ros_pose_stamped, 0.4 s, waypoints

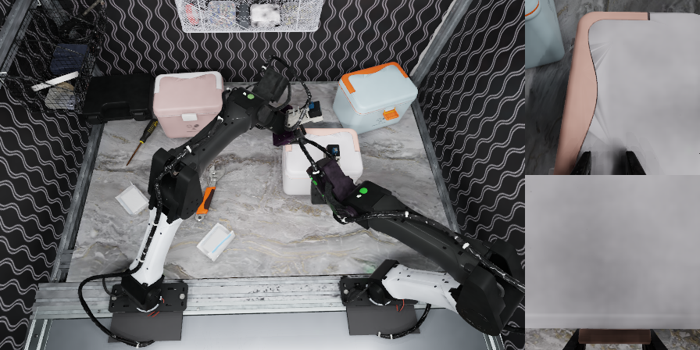R 268 -171 127, 63 -1 -78, -1 -100 0, 42. L 394 -115 169, 1 -72 -70, -100 0 -2, 29. Camera -99 17 897, 46 -2 -89, -3 -100 1
right_pose: {position: {x: 0.2679, y: -0.1710, z: 0.1275}, orientation: {x: 0.943, y: -0.006, z: 0.331, w: 0.003}}
right_gripper: {position: 0.0425}
left_pose: {position: {x: 0.3943, y: -0.1145, z: 0.1693}, orientation: {x: 0.649, y: -0.654, z: 0.281, w: 0.269}}
left_gripper: {position: 0.0289}

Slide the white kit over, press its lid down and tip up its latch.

right_pose: {position: {x: 0.2640, y: -0.1687, z: 0.1399}, orientation: {x: 0.969, y: -0.001, z: 0.246, w: -0.004}}
right_gripper: {position: 0.0329}
left_pose: {position: {x: 0.3897, y: -0.1103, z: 0.1554}, orientation: {x: 0.654, y: -0.656, z: 0.261, w: 0.271}}
left_gripper: {position: 0.0279}
